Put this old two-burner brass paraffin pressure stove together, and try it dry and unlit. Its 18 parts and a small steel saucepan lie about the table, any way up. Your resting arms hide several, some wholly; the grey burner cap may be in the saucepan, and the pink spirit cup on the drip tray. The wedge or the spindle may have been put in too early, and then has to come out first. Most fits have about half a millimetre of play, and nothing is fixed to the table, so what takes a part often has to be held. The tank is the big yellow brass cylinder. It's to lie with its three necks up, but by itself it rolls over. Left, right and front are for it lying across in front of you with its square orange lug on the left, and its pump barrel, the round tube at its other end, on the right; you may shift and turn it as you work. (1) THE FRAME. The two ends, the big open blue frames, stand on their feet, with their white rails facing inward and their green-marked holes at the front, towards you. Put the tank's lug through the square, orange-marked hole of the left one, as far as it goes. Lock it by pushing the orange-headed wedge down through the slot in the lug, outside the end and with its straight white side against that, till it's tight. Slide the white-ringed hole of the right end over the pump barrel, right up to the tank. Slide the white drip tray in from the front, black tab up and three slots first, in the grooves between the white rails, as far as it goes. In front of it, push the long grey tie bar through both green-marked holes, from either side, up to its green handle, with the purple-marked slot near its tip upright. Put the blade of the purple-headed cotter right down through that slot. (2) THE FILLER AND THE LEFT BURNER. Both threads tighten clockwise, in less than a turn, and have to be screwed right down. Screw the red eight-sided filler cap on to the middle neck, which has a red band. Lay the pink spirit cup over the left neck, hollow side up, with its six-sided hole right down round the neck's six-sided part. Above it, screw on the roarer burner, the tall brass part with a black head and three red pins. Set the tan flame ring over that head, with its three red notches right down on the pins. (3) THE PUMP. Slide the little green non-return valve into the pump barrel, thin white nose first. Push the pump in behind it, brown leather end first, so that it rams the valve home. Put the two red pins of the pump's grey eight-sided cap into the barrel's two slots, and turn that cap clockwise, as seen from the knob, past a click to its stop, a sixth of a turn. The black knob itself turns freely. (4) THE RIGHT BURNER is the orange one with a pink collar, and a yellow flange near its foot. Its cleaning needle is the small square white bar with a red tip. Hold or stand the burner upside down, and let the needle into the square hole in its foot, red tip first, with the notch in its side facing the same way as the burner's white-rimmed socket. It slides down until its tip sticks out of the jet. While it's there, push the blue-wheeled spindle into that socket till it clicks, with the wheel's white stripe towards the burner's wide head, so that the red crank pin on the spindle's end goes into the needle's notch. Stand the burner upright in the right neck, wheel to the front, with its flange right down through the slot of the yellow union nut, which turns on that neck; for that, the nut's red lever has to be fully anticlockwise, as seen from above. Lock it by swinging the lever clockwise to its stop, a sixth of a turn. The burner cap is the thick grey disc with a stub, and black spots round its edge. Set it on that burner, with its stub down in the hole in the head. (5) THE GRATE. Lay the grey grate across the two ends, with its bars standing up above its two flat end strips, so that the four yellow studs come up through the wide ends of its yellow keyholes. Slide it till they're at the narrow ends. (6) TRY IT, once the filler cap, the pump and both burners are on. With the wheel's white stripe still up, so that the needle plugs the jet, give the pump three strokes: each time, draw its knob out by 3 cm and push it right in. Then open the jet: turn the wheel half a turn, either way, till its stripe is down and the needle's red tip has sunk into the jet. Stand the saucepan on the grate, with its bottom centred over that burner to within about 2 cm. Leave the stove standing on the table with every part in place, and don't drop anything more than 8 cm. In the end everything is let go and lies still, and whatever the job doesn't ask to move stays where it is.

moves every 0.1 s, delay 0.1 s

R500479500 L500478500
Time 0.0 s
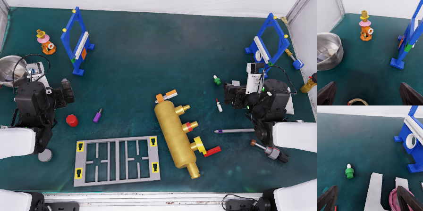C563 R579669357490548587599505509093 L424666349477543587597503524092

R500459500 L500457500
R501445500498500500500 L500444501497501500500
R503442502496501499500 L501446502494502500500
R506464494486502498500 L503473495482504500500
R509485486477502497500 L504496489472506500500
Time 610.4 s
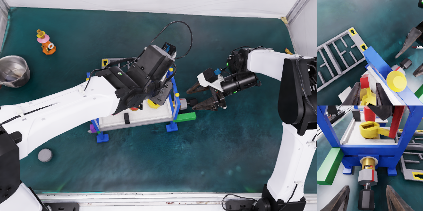C563 R536669339411539478479507598059 L512652344532576556586501449021

L491494511502483496500
L485493509502477497500
L482494507501473498500
L479495504500471499500
L477495502500470500500
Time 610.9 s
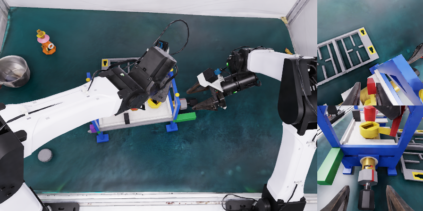C563 R536669339411539478479507598059 L509652346523575562595498467021

L475496500500469501500
L474497498500468502500
L474498496500471502500
L474499495499474503500
L475499494499479504500
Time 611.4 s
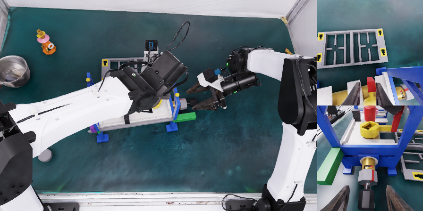C563 R536669339411539478479507598059 L505651345503574567600496500021

L477500494499484505500
L479501493499488506500
L480501493498490506500
L482501493498491506500
L483501494497492507500
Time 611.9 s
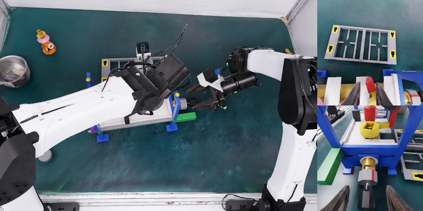C563 R536669339411539478479507598059 L501651343492575566599497516021

L485501495498494506500
L487501496498496506500
L491499499499497505500
L496498502500498504500
L499492499500499503500
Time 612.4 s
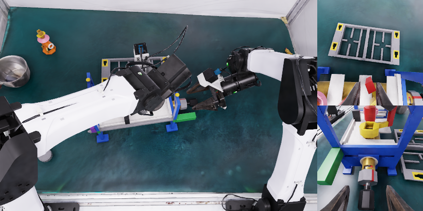C563 R536669339411539478479507598059 L500651343488575565598498520021

L502487495
L502476485
L501469477
L496476480500498503500
L491482487500498503500
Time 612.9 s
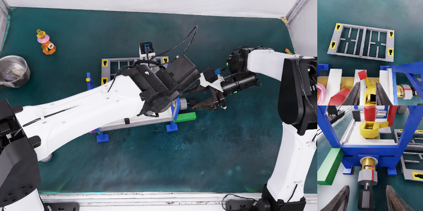C563 R536669339411539478479507598059 L504647339489575565598498519021

L487486494500497503500
L487485498501497502500
L488485499502498501500
L489485500
L491486500
